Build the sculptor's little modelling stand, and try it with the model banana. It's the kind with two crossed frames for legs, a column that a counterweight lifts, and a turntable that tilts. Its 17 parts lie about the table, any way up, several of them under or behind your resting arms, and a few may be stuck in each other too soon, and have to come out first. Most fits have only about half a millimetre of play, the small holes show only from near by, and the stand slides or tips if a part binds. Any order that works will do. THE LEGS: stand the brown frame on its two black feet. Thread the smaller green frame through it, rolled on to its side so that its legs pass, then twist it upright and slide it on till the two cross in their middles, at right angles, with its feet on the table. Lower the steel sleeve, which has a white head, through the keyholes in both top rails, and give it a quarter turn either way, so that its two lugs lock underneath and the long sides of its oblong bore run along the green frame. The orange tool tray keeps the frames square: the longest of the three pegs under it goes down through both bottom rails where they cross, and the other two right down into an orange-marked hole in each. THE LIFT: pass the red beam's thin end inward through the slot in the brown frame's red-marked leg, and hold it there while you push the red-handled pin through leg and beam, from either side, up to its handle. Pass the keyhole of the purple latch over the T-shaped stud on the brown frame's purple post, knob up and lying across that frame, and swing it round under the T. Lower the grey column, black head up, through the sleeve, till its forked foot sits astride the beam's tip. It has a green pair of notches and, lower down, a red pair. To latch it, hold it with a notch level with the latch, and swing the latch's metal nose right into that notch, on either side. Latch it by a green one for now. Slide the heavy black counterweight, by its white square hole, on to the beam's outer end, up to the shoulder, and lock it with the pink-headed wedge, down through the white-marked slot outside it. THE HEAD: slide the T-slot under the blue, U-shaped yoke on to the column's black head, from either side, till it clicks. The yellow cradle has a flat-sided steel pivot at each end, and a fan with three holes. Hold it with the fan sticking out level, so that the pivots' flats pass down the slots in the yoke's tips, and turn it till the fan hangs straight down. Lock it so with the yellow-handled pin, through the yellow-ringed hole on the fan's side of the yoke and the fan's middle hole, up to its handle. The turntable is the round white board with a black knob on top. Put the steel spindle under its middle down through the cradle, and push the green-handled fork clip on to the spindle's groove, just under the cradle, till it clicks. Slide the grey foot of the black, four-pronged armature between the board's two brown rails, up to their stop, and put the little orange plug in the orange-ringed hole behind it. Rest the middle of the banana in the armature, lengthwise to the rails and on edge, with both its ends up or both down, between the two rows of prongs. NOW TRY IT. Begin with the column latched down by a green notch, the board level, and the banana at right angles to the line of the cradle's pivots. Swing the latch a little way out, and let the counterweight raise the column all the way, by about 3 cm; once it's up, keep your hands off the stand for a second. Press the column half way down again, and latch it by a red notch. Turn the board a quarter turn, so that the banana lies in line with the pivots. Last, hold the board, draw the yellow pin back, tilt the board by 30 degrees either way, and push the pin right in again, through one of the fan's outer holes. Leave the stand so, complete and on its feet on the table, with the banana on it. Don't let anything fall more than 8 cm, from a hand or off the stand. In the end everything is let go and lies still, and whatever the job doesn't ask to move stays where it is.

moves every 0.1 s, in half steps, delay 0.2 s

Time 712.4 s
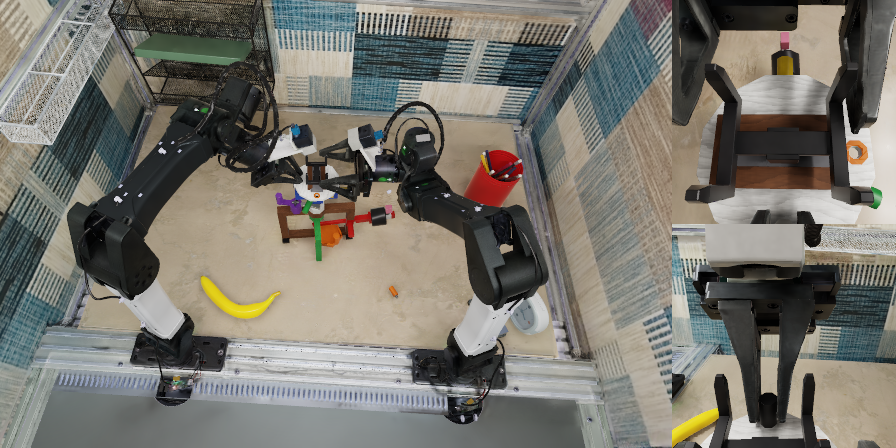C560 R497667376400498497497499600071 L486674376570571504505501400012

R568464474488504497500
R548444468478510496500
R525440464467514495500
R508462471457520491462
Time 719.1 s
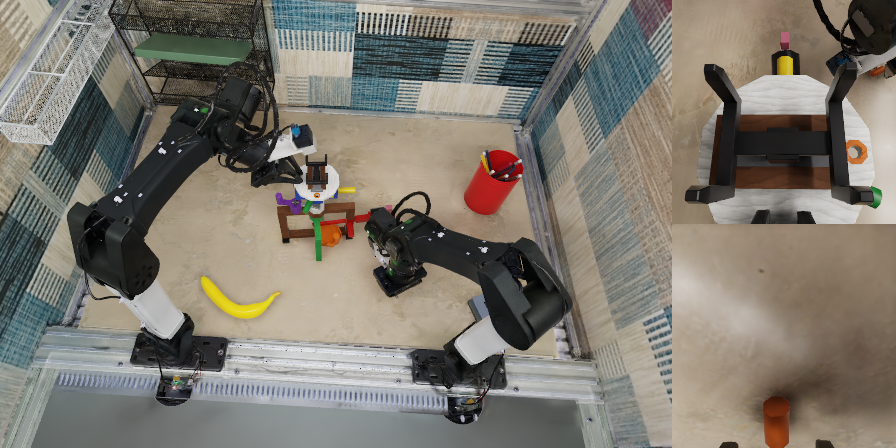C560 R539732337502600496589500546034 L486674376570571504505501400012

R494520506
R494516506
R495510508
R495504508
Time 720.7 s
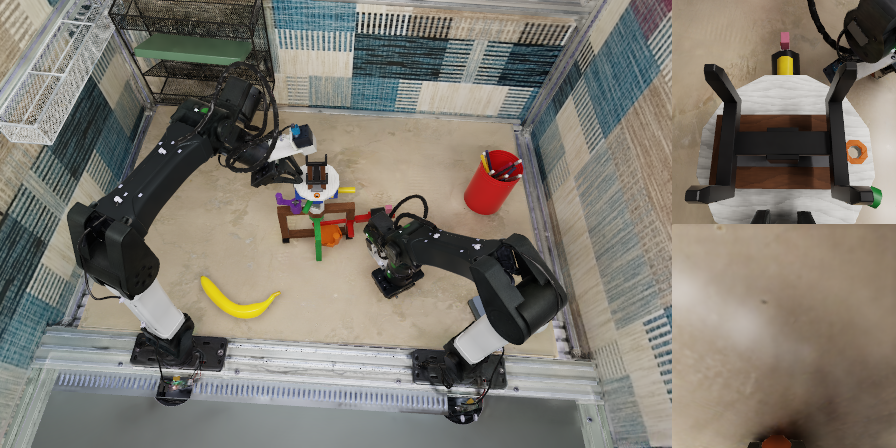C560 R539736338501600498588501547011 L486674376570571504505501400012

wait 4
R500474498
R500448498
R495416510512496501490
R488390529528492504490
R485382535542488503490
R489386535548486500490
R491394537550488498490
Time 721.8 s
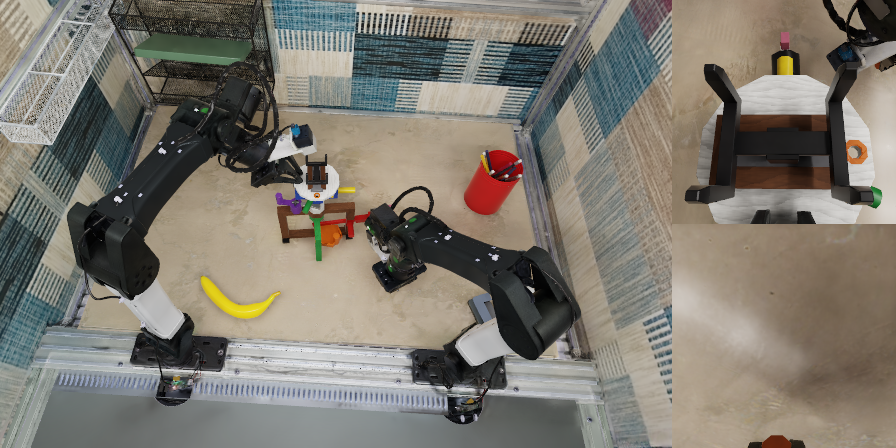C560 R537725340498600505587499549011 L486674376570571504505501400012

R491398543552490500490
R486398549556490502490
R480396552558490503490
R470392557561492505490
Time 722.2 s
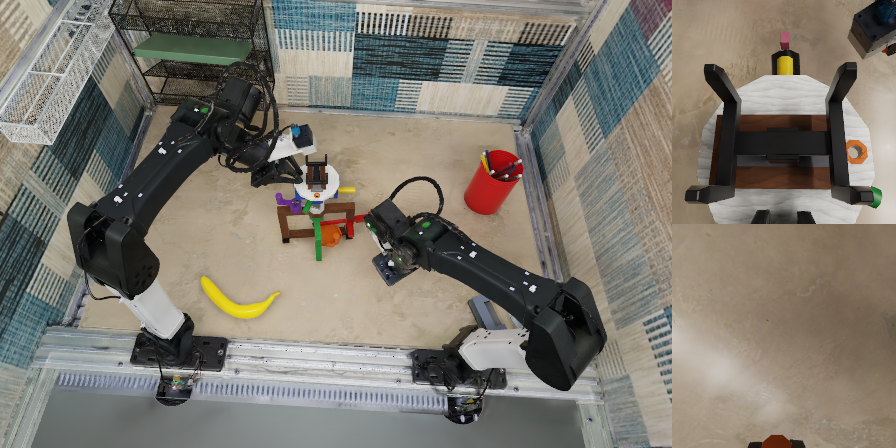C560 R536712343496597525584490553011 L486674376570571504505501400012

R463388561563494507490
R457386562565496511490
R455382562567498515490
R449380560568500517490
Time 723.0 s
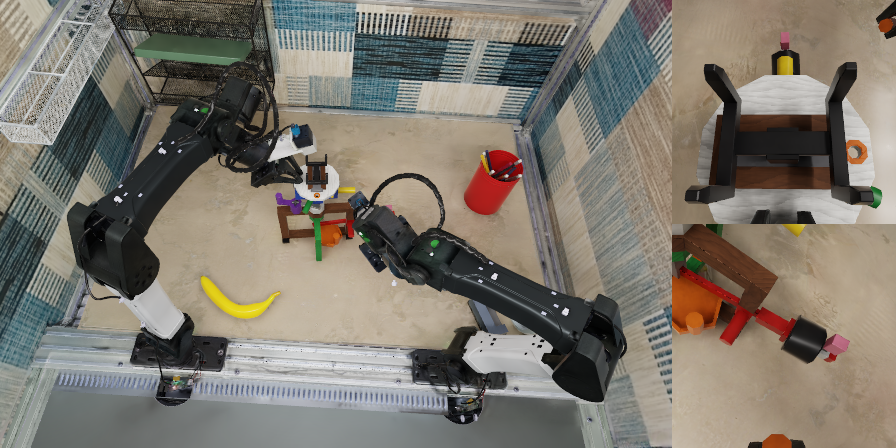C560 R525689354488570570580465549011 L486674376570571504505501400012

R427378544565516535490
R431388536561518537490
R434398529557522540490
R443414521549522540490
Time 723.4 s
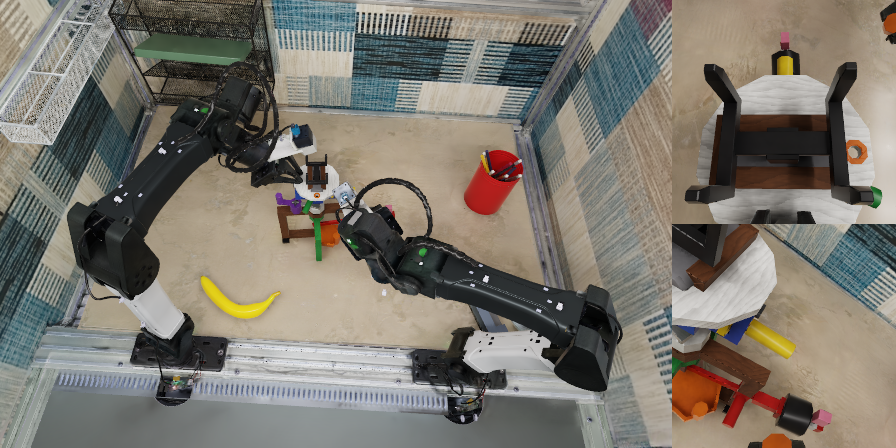C560 R514676359483547587584461537011 L486674376570571504505501400012

R451424516543522541490
R459436511538522543490
R463444509534522543490
R468454507530520544490
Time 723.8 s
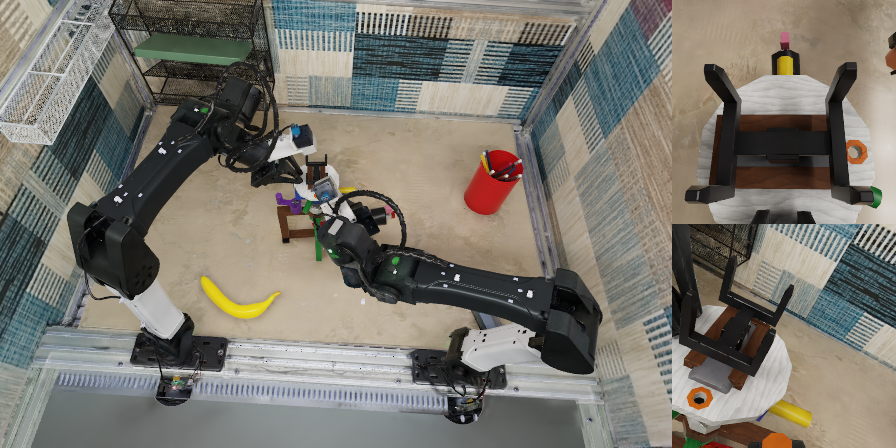C560 R504670362484526595591466525011 L486674376570571504505501400012

R472460504525520542490
R478466504521518542490
R480468506519516541490
R487472507517514539490
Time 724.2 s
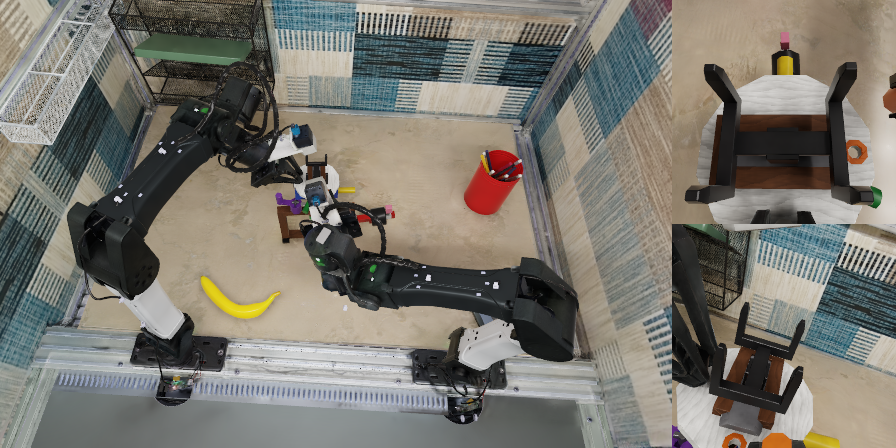C560 R498668363489514598596477514011 L486674376570571504505501400012

R489476509515512537490
R494478504512508529490
R496478506510506525490
R499480510510506525490
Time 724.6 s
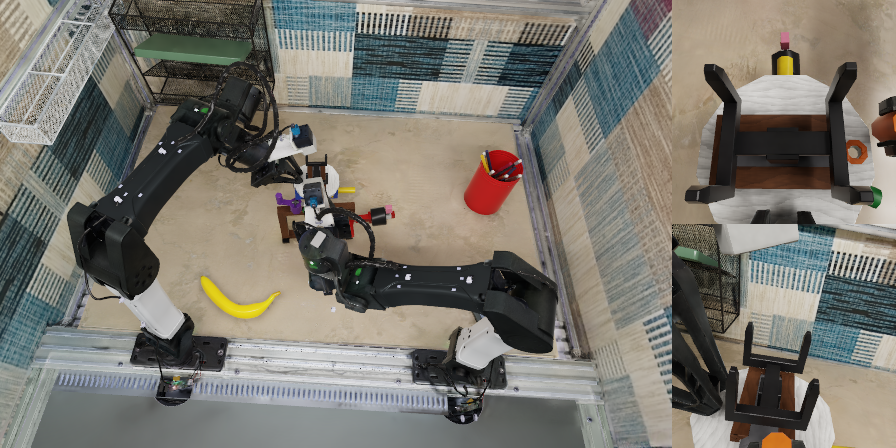C560 R495668365493506600599488508011 L486674376570571504505501400012

R497484514510506525490
R497490516510506523490
R501488514508506519490
R503484510507504515490
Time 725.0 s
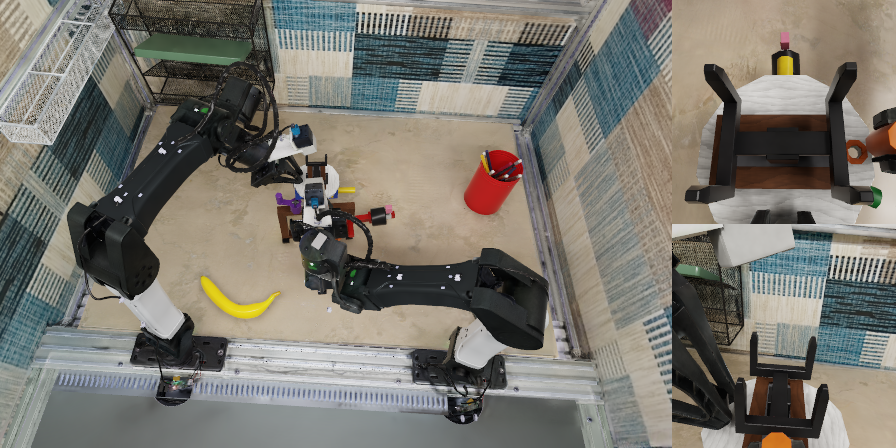C560 R494668366493503600600496507011 L486674376570571504505501400012

R502480504505504514490
R502482504505504512490
R502486504503502510490
R502486504503502508490
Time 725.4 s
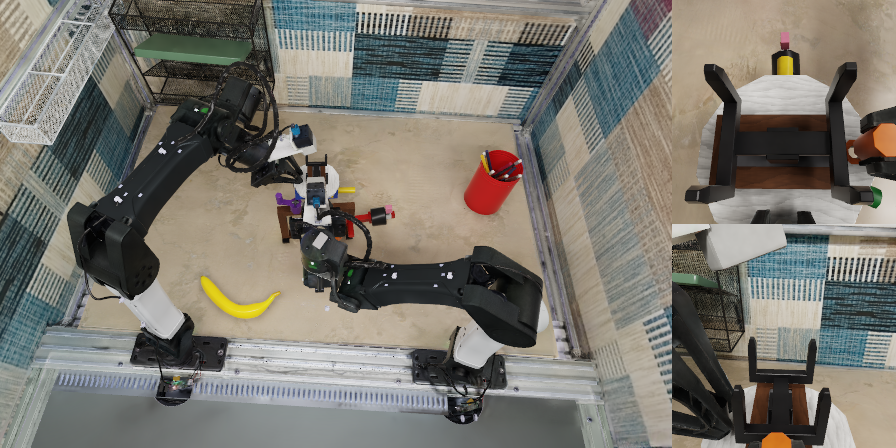C560 R494668367494501600600500506011 L486674376570571504505501400012

R502488502503502508490
R502488502502502506490
R500490502
R500494502
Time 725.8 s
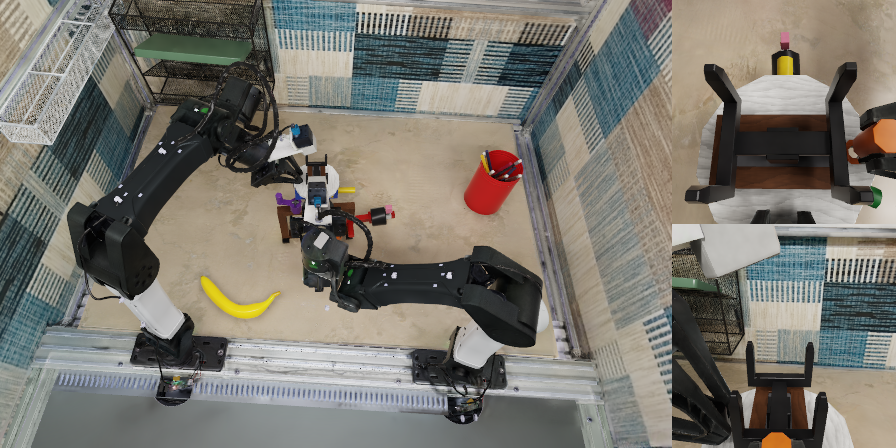C560 R494667367495500600600502505011 L486674376570571504505501400012

R498496502
R498496500
R498496500
hold
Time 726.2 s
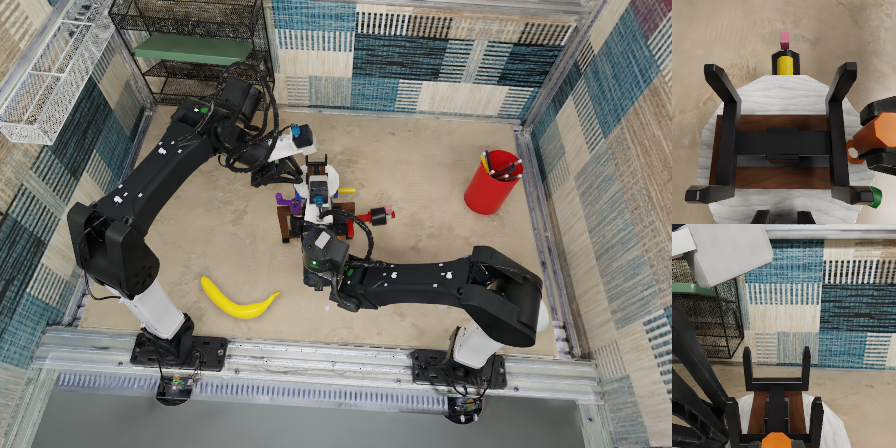C560 R494666367496499600600503505011 L486674376570571504505501400012

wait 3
R500506500
R500512500498500496490
R500518500498498494490
R500522498496498494490
R500522498496498494490
R500520498498498494490
R500518498498498494490
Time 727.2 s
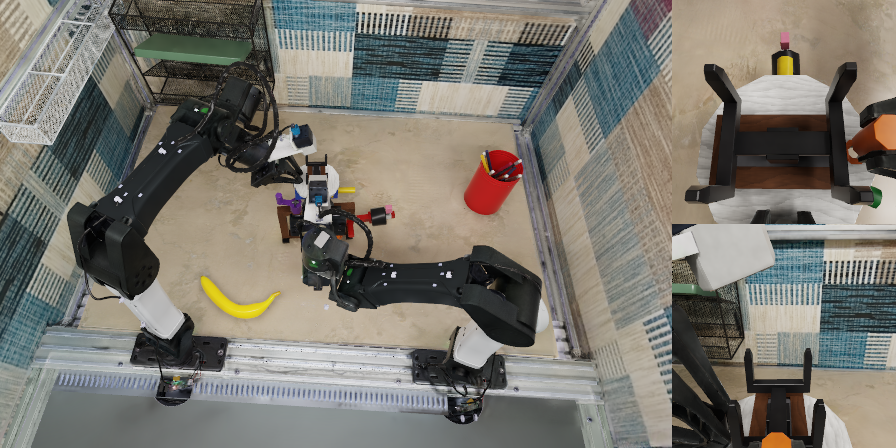C560 R494666367496500600600503504011 L486674376570571504505501400012

R500518498498498494490
R500516498
R500516498
R500516498
R500516498
R500510500
R500506500
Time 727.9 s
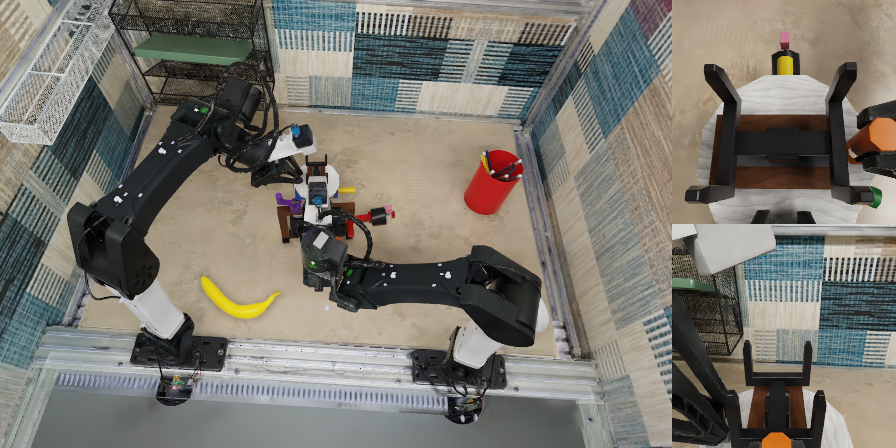C560 R494668367496500600600502504011 L486674376570571504505501400012

hold
hold
hold
hold
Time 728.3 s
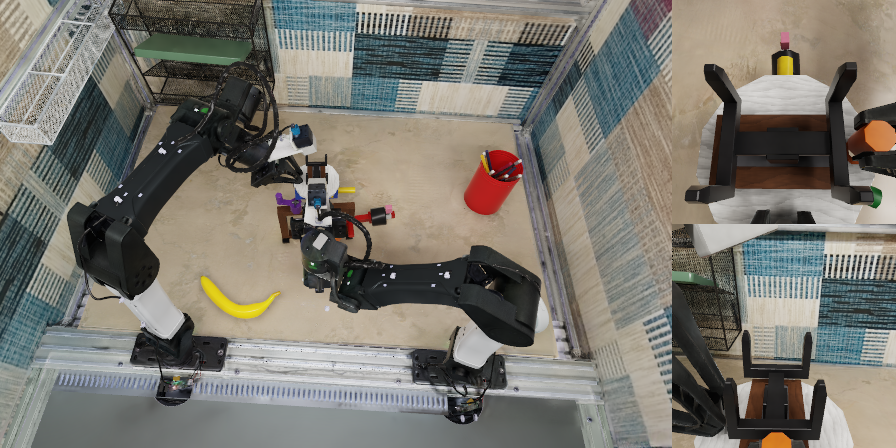C560 R494669367495501600600500505011 L486674376570571504505501400012

hold
R498500500
R498502500
R498504500
R498508500
R498512500
R500514500
R500516500
R502512500
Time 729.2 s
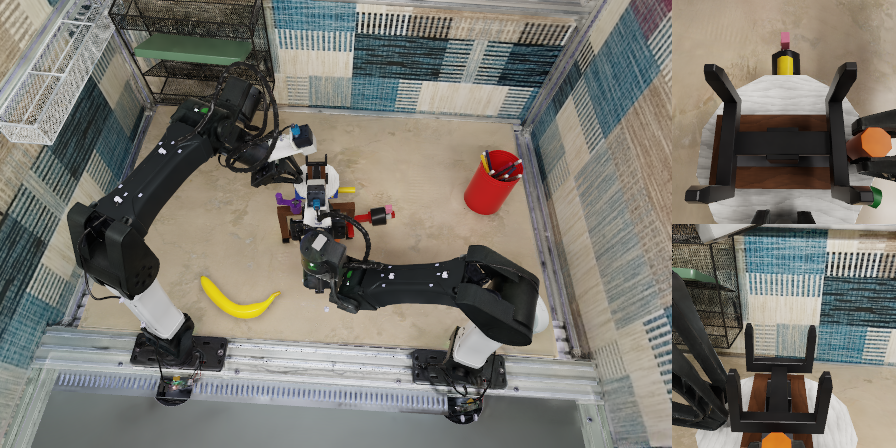C560 R494670367495501600600500505011 L486674376570571505505502400012

R502504500
hold
hold
hold
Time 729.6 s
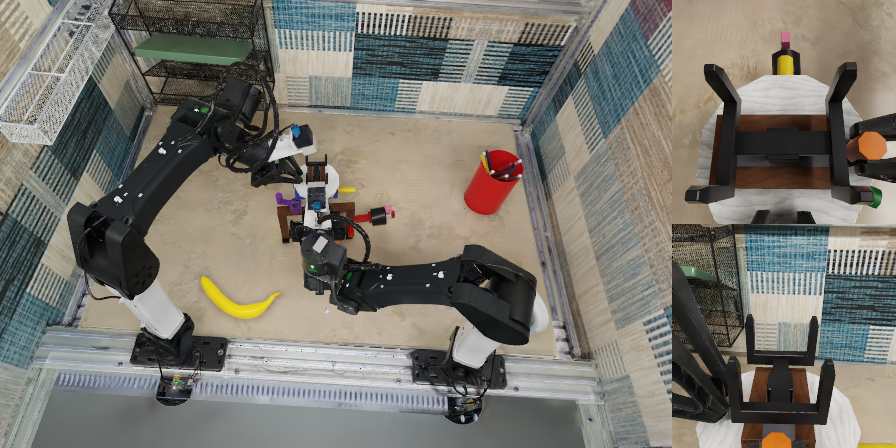C560 R494672367494501600600500506011 L486674376570571505505502400012

hold
hold
hold
hold
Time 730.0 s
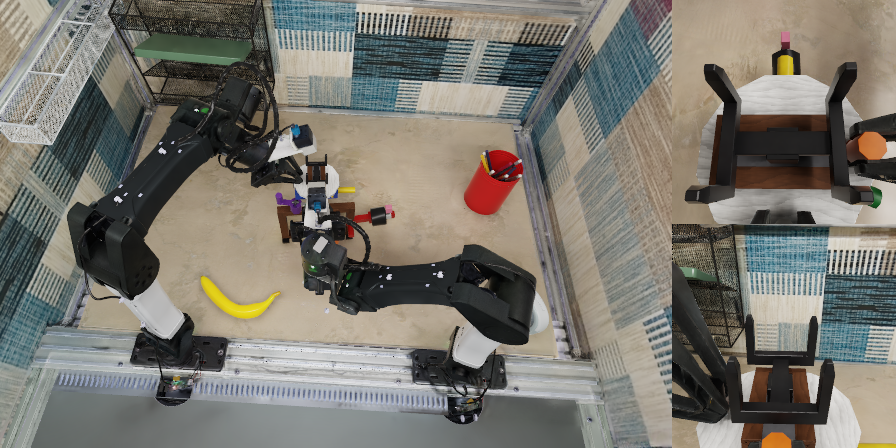C560 R494672367494501600600501506011 L486674376570571505505502400012

hold
R500502500500500498521 L500500500500500500521
R500502500500500498521 L500498500500500500521
R500500498500500500516 L500498500500500500517
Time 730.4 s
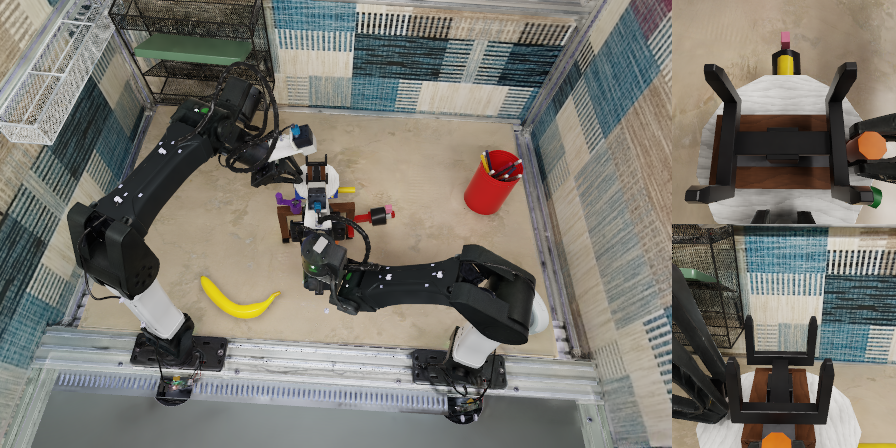C560 R494672367495501600600501505012 L486674376570571505505502400013

R500494498
R502492498
R502492500 L498498500
R501492488 L490490501
R500492476 L482484501
R501490466 L478474500
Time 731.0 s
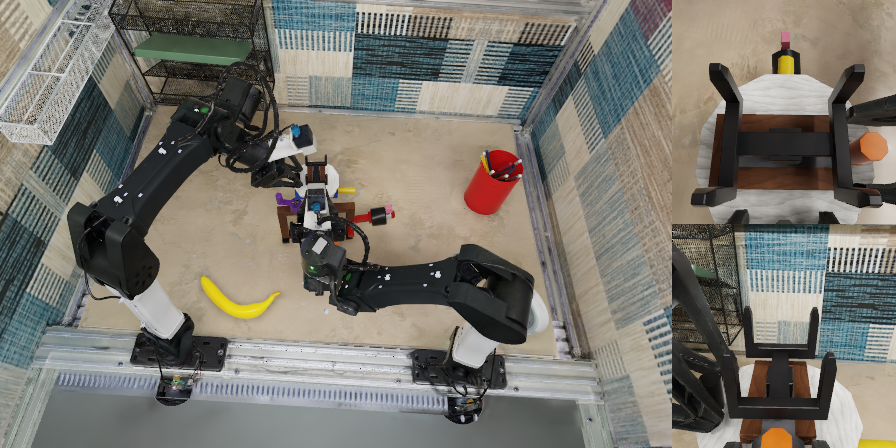C560 R494673367495501600600500505030 L486674376570571504505501400031

R503490460 L474470502
R505486463 L476472500
R510482469 L480476496
R508480473502500506500 L484478495
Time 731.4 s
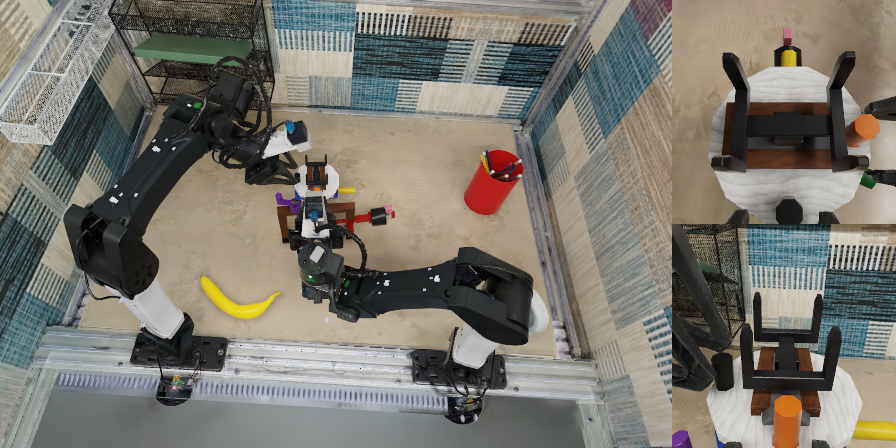C560 R493674363494502600600499506030 L483671376570572505505502400031

R508480475502500506500 L486478495
R506480475502500506500 L486478497
R506478475503500508500 L486480497
R507478481503500508500 L490484499
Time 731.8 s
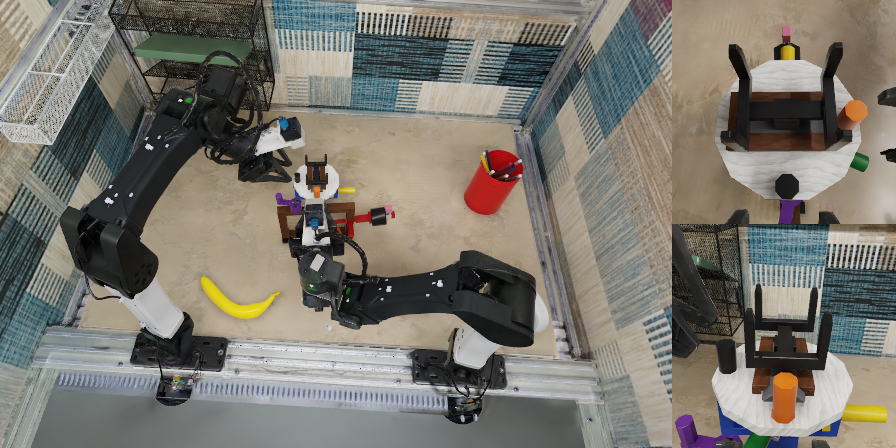C560 R493674360494502600600498506030 L480669375569572505505502400031

R507478485503500508500 L494490498
R505478492503500508500 L498492500
R505480492501500508500 L498492500
R503480492501500508500 L498492502
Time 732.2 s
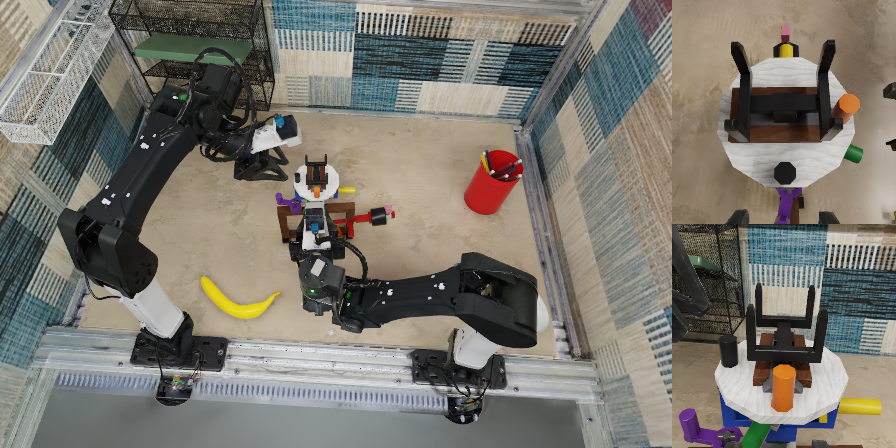C560 R494674358495502600600498505030 L479668375569572505505502400031

R503480492503500508500 L498492502
R502484494502498506500 L500494502
R500490496
R500494498
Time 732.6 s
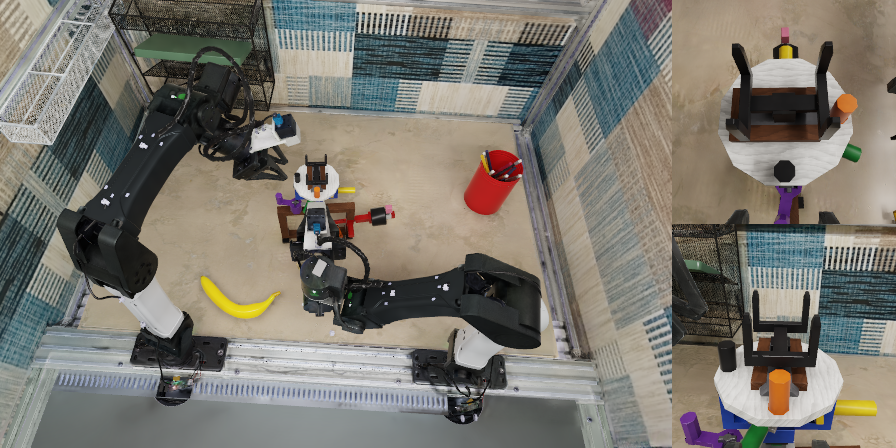C560 R494672357495501600600500505030 L479667375570571505505502400031

hold
hold
hold
hold
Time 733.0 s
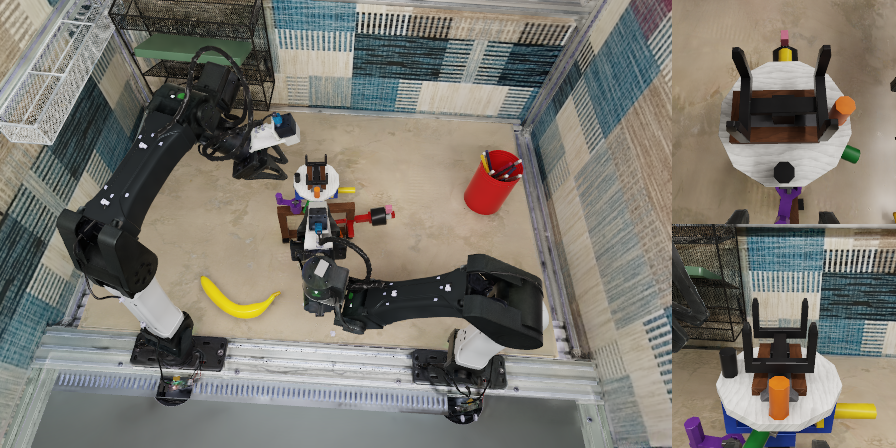C560 R494671357495501600600502505030 L479666375570571504504502400031

R514492497498500496500 L494496472496500506522
R529482492495498492500 L488492445497502512522
R541474489495498488500 L481486417495502516511
R533482491495498488500 L482486423499502516500
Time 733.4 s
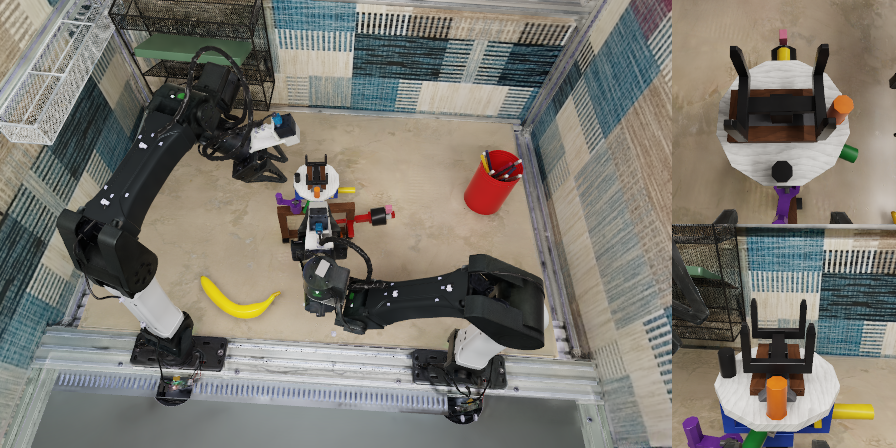C560 R495670357495501600600501505030 L479667374570571503504501400047

R529496506493498483500 L475506418496500522500
R526508518490500477500 L470532420492498529500
R532506530490500477500 L467550414489498535500
R526504528493500483500 L471540436492498529500
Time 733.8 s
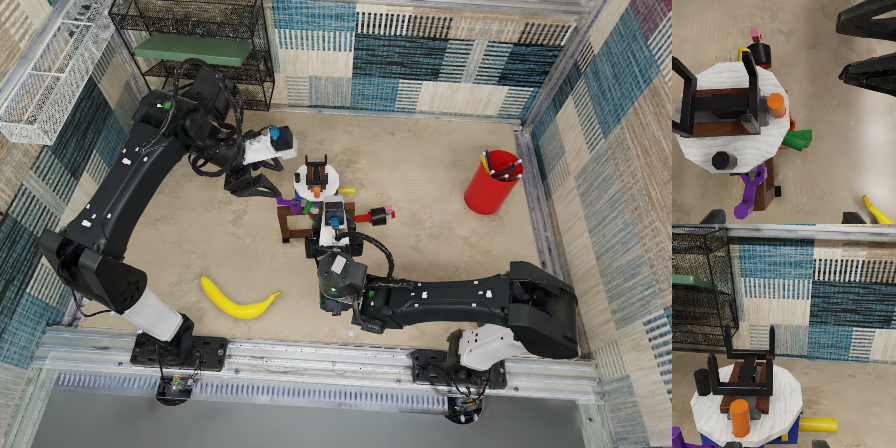C560 R502664355494502600600499506030 L477663363566575502501502400053

R526500528491498485500 L467544442496498528500
R526500530489496485500 L463554443498498530500
R535498537487496485500 L458566431497498534500
R524494530489498491500 L468548448500498528500
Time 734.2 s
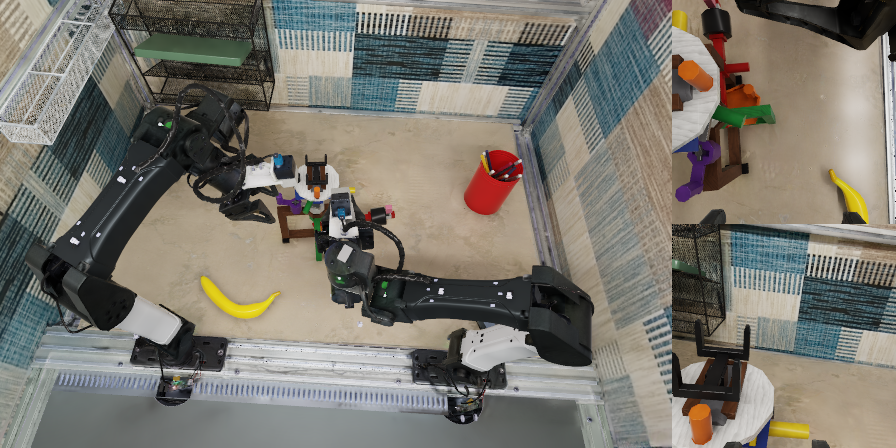C560 R507665359495506600599490506030 L474668352557582497498498400053

R526496528487496491500 L464552457502498528500
R530500530483496491500 L461562459505498532500
R543500537481498489500 L456576451505500536500
R534496527485500493500 L465556465506498528500
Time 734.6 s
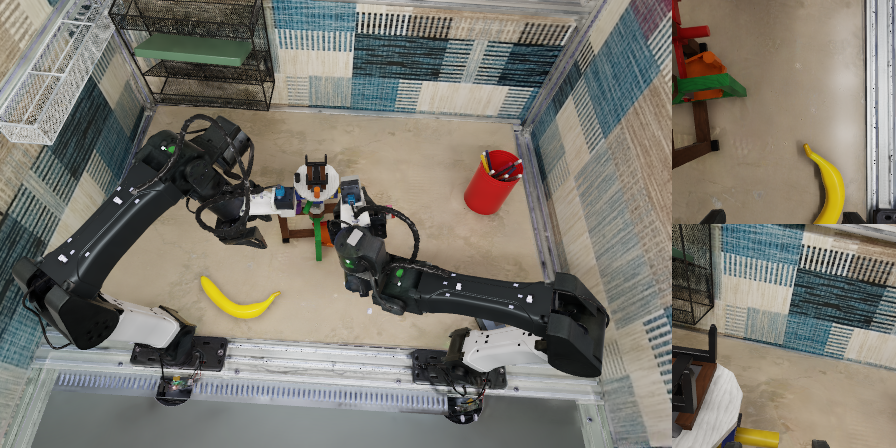C560 R513664363495511599598484507030 L470675342547588494496496400053

R534502521481498493500 L464556475510498525500
R542510521477498494500 L462564477510498525500
R556510526475500494500 L455578469511500531500
R544506519480500498500 L464560479510500525500
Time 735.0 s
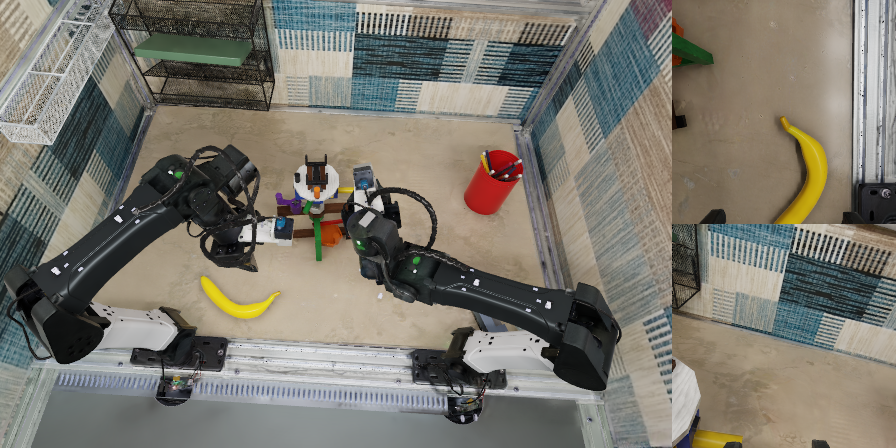C560 R519664367496519598598480508030 L466684334535593493493496400053

R543510511478498500500 L465560485514500523500
R549516508474500500500 L463568487516500523500
R565516509470502500500 L456582479516500527500
R551510506476502502500 L465562489514500521500
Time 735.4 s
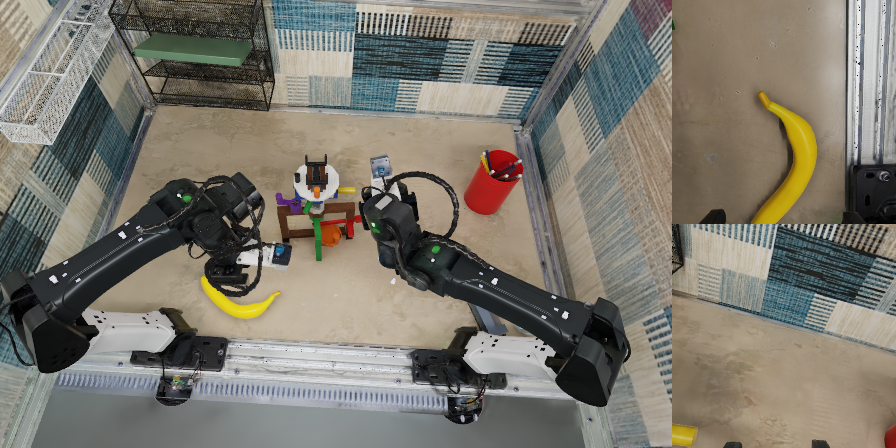C560 R528666370498529596597478508030 L461694329524597494490496401053

R552516494472502504500 L468562497516498519500
R559524487466504505500 L468568497518500519500
R569524484464506507500 L461578491518500521500
R574526474463508511500 L465574493516500519500
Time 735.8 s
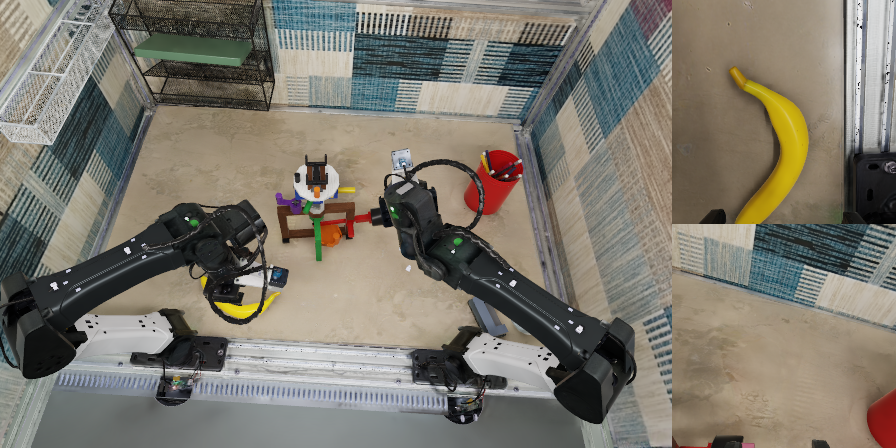C560 R538668371501540592597479508030 L456704324514599497487499401053

R569532464461508513500 L472570500517498517500
R559532463463506513500 L478560504517498513500
R555534456461508515500 L485540507515498509500
R548534452463508517500 L489518513512496505500
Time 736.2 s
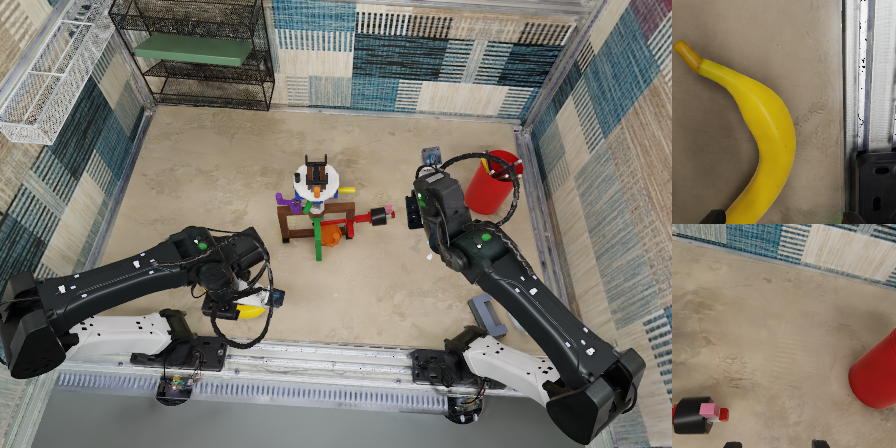C560 R551672368505554584598483505030 L452715321505600499483500401053

R544532450465510519500 L493508513510496503500
R525520464475506514500 L491508509508496503500
R518518469479506514500 L489508507508496505500
R514518475483506513500 L487508507508496505500
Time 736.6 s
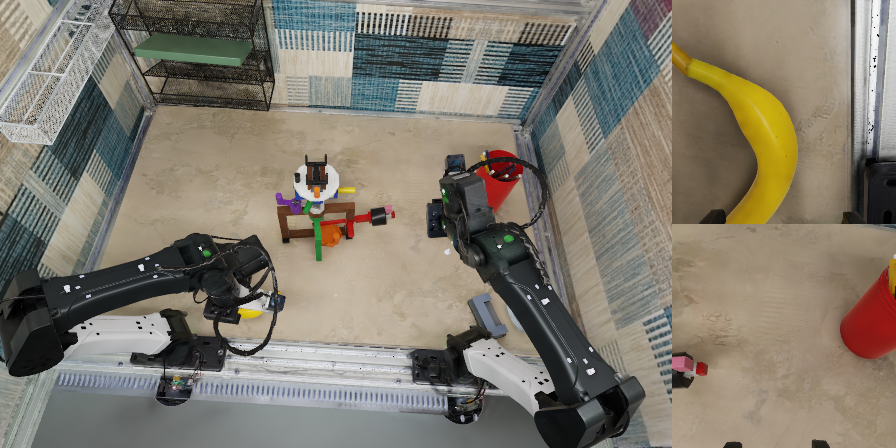C560 R560677362506567574599490502030 L452718321505600502483503402053

R518516474483508513500 L486508505506498506500
R516514477485508511500 L490506503
R513516481487506509500 L496502500
R511516483487506509500
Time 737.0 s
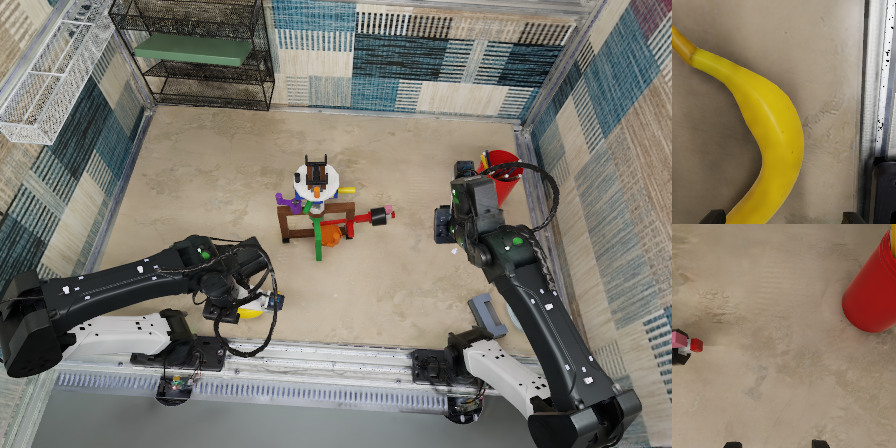C560 R562679358504573568600495500030 L450719322503600505484505401053

R513514483489506509500
R513516483489506509500
R513518483489506507500
R509518487488504505500
